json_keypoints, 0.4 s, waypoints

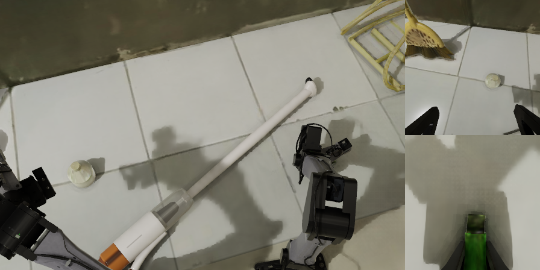R 294 -402 14, 18 -57 -80, -96 -28 -1, 24. L 241 400 369, 70 23 -67, 32 -95 0, 92. Camera -104 52 1204, 43 -7 -90, -16 -99 0
{"right": {"points": [272.8, -333.1, 109.9, 314.9, -396.1, 14.4, 273.0, -408.2, 13.8]}, "left": {"points": [156.4, 371.8, 449.9, 258.2, 346.6, 369.0, 222.9, 452.9, 369.0]}}

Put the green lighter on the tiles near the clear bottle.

{"right": {"points": [251.5, -289.2, 194.7, 296.6, -343.1, 95.5, 262.5, -359.4, 96.1]}, "left": {"points": [156.4, 371.9, 449.6, 258.2, 346.7, 368.8, 222.9, 453.0, 368.8]}}
